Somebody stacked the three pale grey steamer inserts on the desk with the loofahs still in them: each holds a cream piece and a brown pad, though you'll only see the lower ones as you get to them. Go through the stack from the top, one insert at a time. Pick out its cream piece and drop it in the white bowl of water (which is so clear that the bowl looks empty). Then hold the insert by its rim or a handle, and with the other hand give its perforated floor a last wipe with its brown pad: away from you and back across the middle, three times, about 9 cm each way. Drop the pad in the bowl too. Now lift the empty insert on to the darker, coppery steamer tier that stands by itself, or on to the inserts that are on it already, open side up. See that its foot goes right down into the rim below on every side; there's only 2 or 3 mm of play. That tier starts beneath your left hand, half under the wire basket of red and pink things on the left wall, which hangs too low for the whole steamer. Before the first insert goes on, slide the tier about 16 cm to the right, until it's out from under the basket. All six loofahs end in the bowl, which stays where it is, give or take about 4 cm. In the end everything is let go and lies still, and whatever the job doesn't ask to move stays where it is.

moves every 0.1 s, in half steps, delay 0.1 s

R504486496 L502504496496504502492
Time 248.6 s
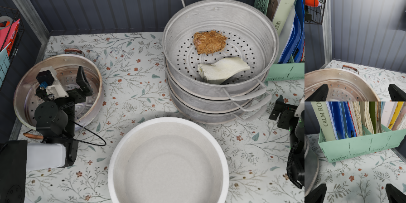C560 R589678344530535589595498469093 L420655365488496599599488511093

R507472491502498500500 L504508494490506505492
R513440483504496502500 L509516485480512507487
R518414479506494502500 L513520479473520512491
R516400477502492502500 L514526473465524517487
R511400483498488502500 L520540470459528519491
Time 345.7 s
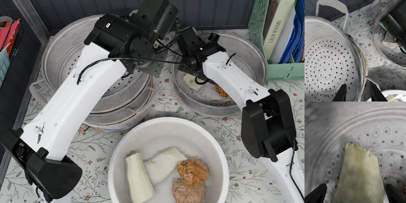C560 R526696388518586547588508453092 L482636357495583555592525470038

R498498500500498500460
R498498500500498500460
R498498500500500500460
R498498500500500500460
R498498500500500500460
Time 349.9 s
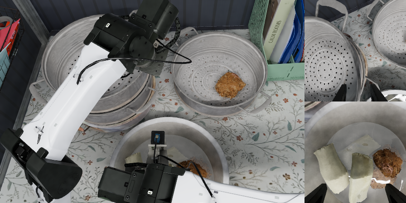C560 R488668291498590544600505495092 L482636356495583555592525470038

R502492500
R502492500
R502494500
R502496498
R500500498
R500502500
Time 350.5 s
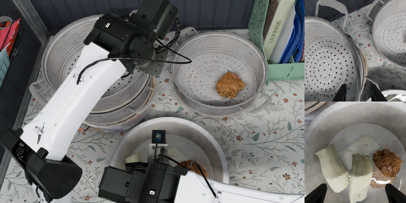C560 R488666291497590544600506494092 L482636356495583555592525470038

R502504500
R500504500
R500504498
R500504500
R502504500
R502504500
R500504498
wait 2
R511502515500498500500
R520502529502496500500
R542500559504488500500
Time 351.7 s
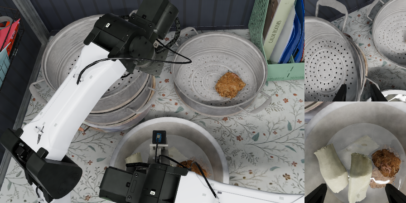C560 R489667291499590544600504495092 L482636356495583555592525470038

R554490586506484504500
R562484606507476508500 L495488488500496494500
R558484612507470510500 L490478479497490488500
R552490614507464510500 L475456462496478472500
R548494615507460510500 L462434445497466458500
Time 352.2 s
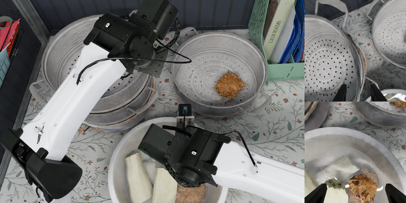C560 R508668312498589546600502500092 L482636355496584553594522472038

R544494615507458512500 L460426443502458446500
R541492617507454512500 L462432445506454439500
R541492617507452512500 L499466460512456443500
R541494619507448512500 L539492481520460444500
R541502619505446508500 L579526504525460452500
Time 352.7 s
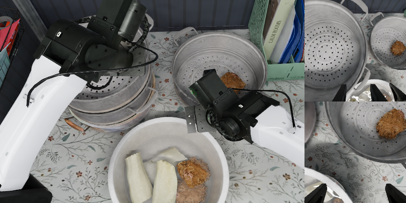C560 R526669335490589545599504516092 L476625345508581558600492497038

R537506626504444504500 L604540519531458458500
R537508626506442502500 L609558538532452466500
R541508623506442502500 L602572551530446472500
R538512606506444500500 L589598562521442482500
R533514592504448498500 L575624561513440491500
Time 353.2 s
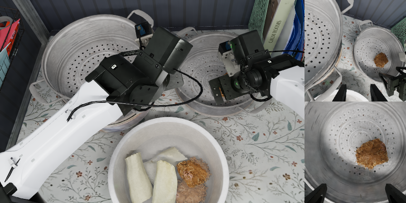C560 R542673360483589542592500538092 L497640348507572569595475517038

R514514561502456500500 L554630554506440498500
R501512544502464502500 L540618551504440498500
R489506521500474504500 L517596543504444498500
R483502513500482506500 L496590530498448502500
R483500511501488508500 L481570513496460506500
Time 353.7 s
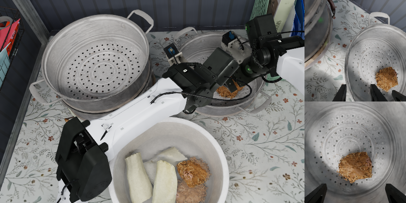C560 R546675367480590538585496553092 L508666357486574566585475546038

R483500511503490510500 L475554508497468508500
R485500513503492510500 L472532498497478508500
R485500513503494510500 L476514498501486508500
R487500513503496508500 L478508498501490508500
R491500513502498506500 L480508499501494510500
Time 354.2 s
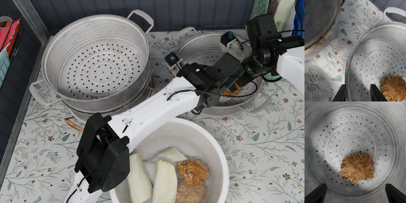C560 R545675367476590537583499556092 L508672358480576562579476556038

R495496508 L480508499501494510500
R496496506 L482508501501496510500
R500496504 L484508501501496508500
L488510501500498506500
L492510501
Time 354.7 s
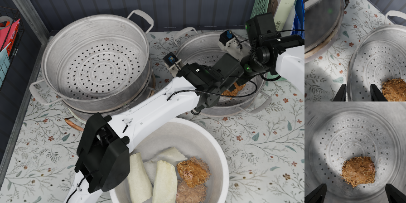C560 R544675368474589538583500556092 L506671358477574563579477557038

L496508500
L496510498
L498510496
L498508496
hold
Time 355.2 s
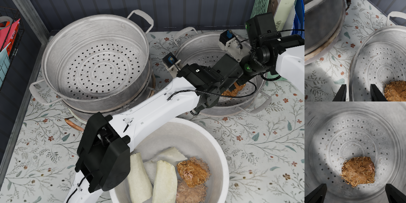C560 R544675368474589538583500556092 L505673358475574562579478557038

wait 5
L502496500
L502496500
L502496500
L502496500
L502496500
L502496500
R504510506500492500500 L504508504
R511522511500482502500 L505520510
R507538514498462504500 L505536514
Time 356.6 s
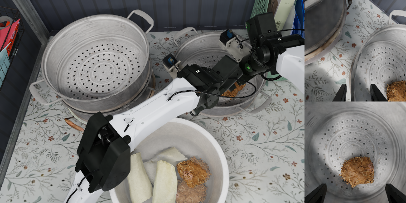C560 R545675370474589539582499558092 L505673358475574562579479557038

R499554510496444506500 L503550518
R482558501495432508500 L501562518
R469554488493428513500 L501564518
R465548483493440513500 L503556516
R466544478493454513500 L505546516
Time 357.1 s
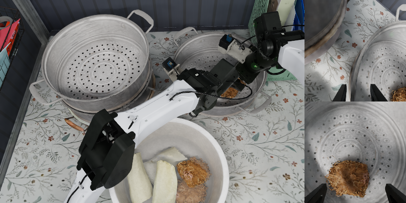C560 R546685374462588527560501580092 L504681361474574562578479558038

R472548476493470511500 L507532512
R474552480495482508500 L507522508
R479552484494490506500 L506518504
R479556485494492506500 L504518502
R481546485494494506500 L504518500
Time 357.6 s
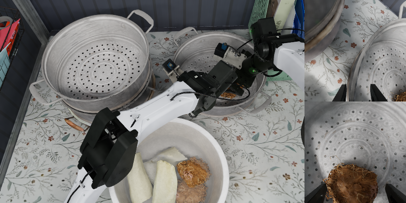C560 R544690373458588523551502586092 L505683362475574563578477558038

R483536483492494507500 L504518500
R485526483492494505500 L502518500
R485522483494494504500 L502514498
R485522483494494504500 L502508498
R487520483494496504500
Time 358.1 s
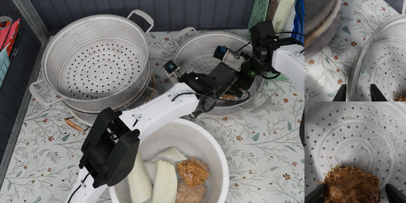C560 R544693373457587523551502586092 L505685362475574562579479557038

R489520483492496505500
R491516487494496502500
R493510490
R495504492
R496498494
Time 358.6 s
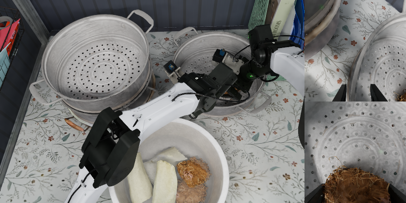C560 R543696371455587520549505587092 L505685362475574562579479557038

R498496498
R500496498
R502496500
R502496500
R502496500
R500496500
R500496500
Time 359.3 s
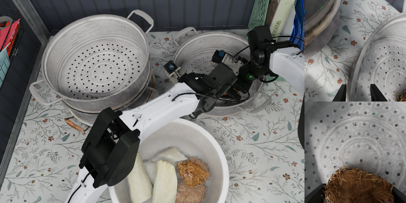C560 R542696371455587519549506587092 L505685362475574562579479557038

R500496502
R500496502
R500496502
R500496502
R500496502
R500496502
R500496502
R500496502500502500460 L494498498500500498486
R500496502500502500460 L490498495500500498486
R500496502500502500460 L492498495500500498469
R500496502502500500460 L489496493498500500476
R500496502502500500460 L496502494498502502490
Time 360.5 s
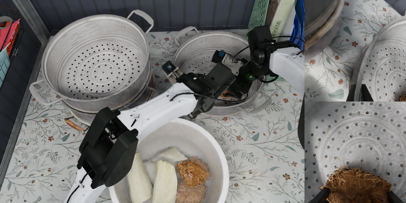C560 R542696371455587519549506587071 L504685362475574562578477558010

R502496502502500500460 L501502492498504502492
R502496502 L501502492498504502492
R500496502 L501502492498504502492
R498488502502504502490 L501502492
R494480500502506502490 L499502492
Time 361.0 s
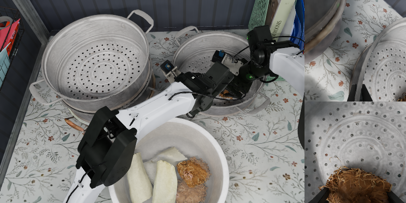C560 R542696371455587519549506587071 L504685362475574562578477558009

R482480495504514506490 L500502494
R471478492509520507490 L502502494
R461478493511528509490 L502502494
R456476503515532511490 L502502494
R465482515517530509490 L502502494
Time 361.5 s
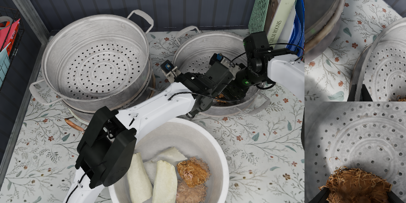C560 R537695366454586523557509581071 L504685363476574563578477558009

R477490520515526507490 L500502494
R492500525512520505490 L500500496
R500508524510514503490 L500502496
R503504520510510501490 L502500496
R503504516508506499490 L500500496
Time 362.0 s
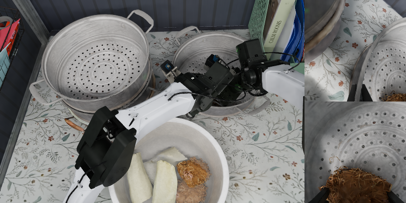C560 R533696367453583531565508576071 L504685362476574563578477558009

R505504512506504498490
R505502512506504498490
R505504510506504496490
R505504508504504496490
R504504506
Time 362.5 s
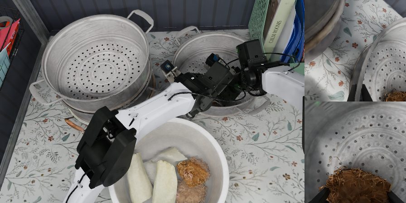C560 R533696368453582533566507575071 L504685362476574563578477558009

R504504506
R504502504
R504502502
R504504500
R502504498
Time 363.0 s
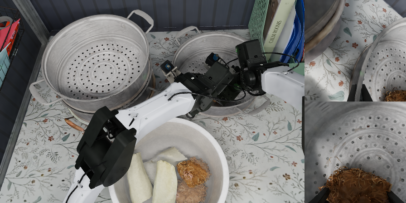C560 R534696369455582535567505574071 L504685362476574563578477558009

R502504498
R502502498
R500502496
R500502496
hold
R500502496
R500502496
R500502496
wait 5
R501502508
R501504518
R501508548
R500512578
R503516594500498500490
